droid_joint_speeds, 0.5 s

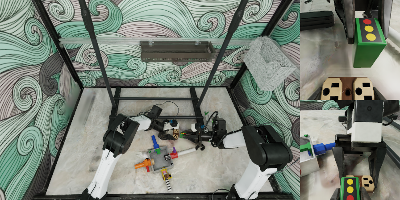R joints 3 109 35 26 -68 -47, 322 -134 72, 23 94 -25, 97 -22 4, 22. L joints -32 138 88 -10 56 55, 353 -85 17, -21 -85 -48, -97 23 0, 58. Camera -52 74 844, 63 -1 -78, -1 -100 1

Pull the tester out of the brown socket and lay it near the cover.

[-0.03, -0.02, 0.02, -0.12, -0.01, -0.08, 1.00, 0.00, 0.00, 0.01, -0.01, 0.00, 0.01, 0.83]
